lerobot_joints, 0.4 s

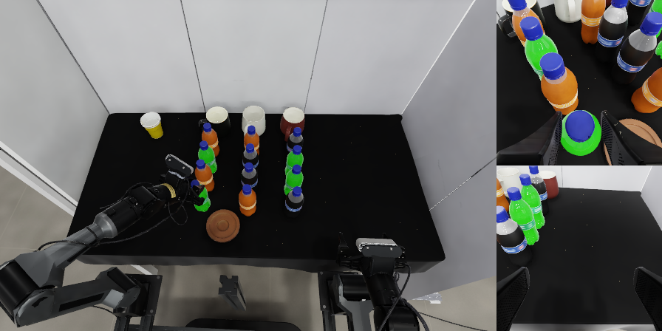R joints -1 -1 -30 -3 66 -1, 96 -319 199, 88 -5 -48, -3 -100 5, 99. L joints -38 67 -42 8 24 -9, 275 124 158, 58 -38 -72, -55 -84 0, 36. Camera -126 -47 912, 52 2 -85, 0 -100 -2
{"right_j1.pos": -1.5, "right_j2.pos": -1.3, "right_j3.pos": -29.5, "right_j4.pos": -3.5, "right_j5.pos": 65.8, "right_j6.pos": -1.2, "right_grip.pos": 100, "left_j1.pos": -37.7, "left_j2.pos": 66.8, "left_j3.pos": -41.7, "left_j4.pos": 8.3, "left_j5.pos": 23.9, "left_j6.pos": -8.9, "left_grip.pos": 36}

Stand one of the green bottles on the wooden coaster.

{"right_j1.pos": -1.5, "right_j2.pos": -1.3, "right_j3.pos": -29.5, "right_j4.pos": -3.5, "right_j5.pos": 65.8, "right_j6.pos": -1.2, "right_grip.pos": 100, "left_j1.pos": -37.9, "left_j2.pos": 65.5, "left_j3.pos": -44.4, "left_j4.pos": 7.2, "left_j5.pos": 27.6, "left_j6.pos": -7.4, "left_grip.pos": 12}
